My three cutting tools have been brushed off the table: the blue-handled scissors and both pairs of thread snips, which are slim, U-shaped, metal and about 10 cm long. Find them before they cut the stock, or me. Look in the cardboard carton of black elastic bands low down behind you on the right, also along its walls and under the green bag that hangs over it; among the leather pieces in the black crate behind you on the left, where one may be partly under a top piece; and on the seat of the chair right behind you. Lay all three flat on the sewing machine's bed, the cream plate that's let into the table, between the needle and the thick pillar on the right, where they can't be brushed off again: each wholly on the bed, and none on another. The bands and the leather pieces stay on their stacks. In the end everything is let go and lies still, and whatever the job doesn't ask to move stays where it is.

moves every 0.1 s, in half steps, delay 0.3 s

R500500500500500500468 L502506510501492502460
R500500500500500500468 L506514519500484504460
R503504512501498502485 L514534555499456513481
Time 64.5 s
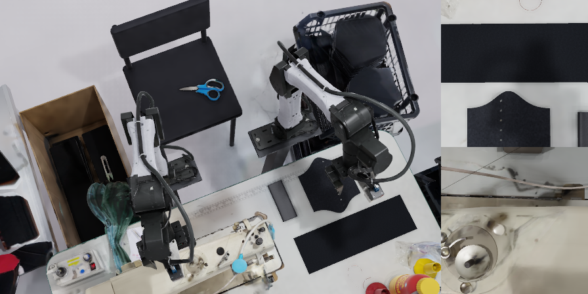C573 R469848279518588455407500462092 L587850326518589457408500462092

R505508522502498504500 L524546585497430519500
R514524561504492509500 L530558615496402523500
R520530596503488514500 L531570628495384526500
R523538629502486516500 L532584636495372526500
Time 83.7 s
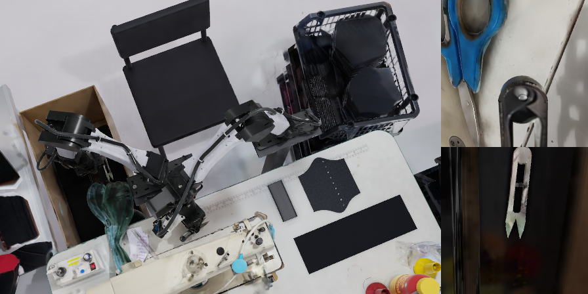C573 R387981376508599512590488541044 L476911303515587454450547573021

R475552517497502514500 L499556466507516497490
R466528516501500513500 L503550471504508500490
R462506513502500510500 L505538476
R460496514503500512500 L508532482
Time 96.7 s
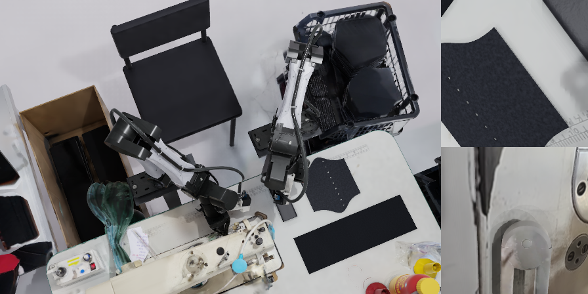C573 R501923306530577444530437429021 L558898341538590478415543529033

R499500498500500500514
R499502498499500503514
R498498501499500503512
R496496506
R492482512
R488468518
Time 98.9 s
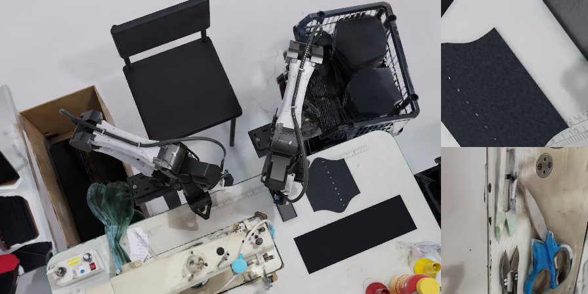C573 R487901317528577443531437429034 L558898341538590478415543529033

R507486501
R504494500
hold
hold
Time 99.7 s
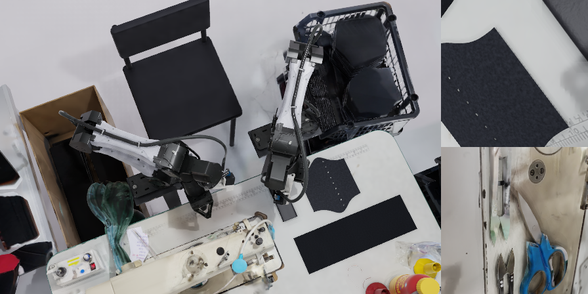C573 R489898317530577443530436429034 L558898341538590478415543529033

hold
hold
hold
hold
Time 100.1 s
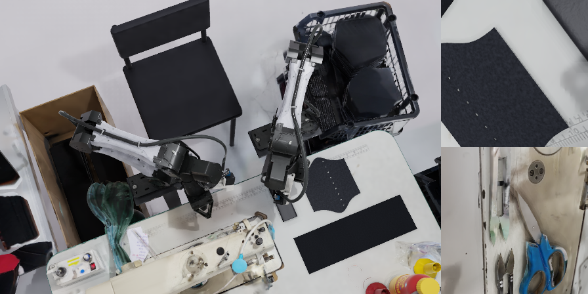C573 R489898317530577443530436429034 L558898341538590478415543529033

hold
hold
hold
hold
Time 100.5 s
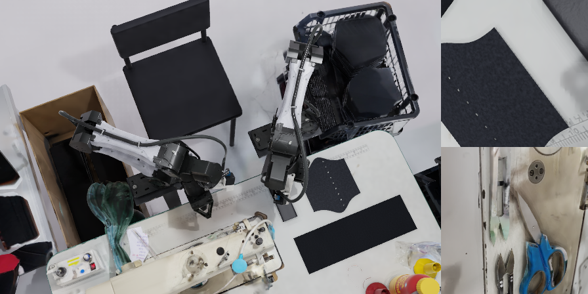C573 R489898317530577443530436429034 L558898341538590478415543529033

hold
hold
hold
hold
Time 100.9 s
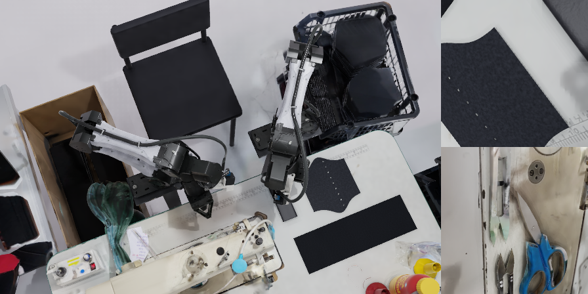C573 R489898317530577443530436429034 L558898341538590478415543529033

done
